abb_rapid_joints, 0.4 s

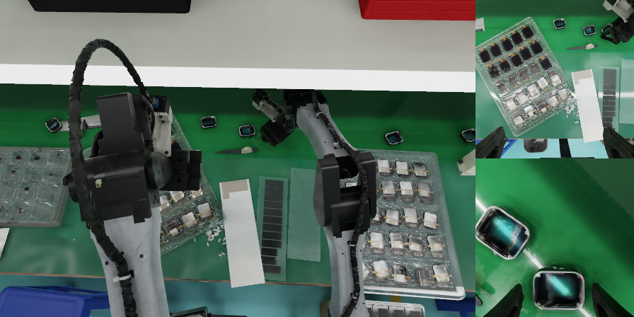R joints 10 142 118 -48 -15 -34, 534 -15 15, 26 30 -92, 73 -68 -2, 67. L joints 13 78 99 -83 6 12, 281 200 309, 48 0 -88, -1 -100 0, 93. Camera 41 58 836, 44 3 -90, 3 -100 -2
T_ROB_R: MoveAbsJ [10.3,141.5,117.9,-47.7,-14.6,-34.0], vmax, fine, tool0;
T_ROB_R: g_MoveTo 67.4;
T_ROB_L: MoveAbsJ [13.0,77.8,98.7,-83.1,6.3,11.9], vmax, fine, tool0;
T_ROB_L: g_MoveTo 93.2;

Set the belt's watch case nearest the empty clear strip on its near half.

T_ROB_R: MoveAbsJ [10.4,141.3,116.6,-46.0,-13.9,-33.6], vmax, fine, tool0;
T_ROB_R: g_MoveTo 54.4;
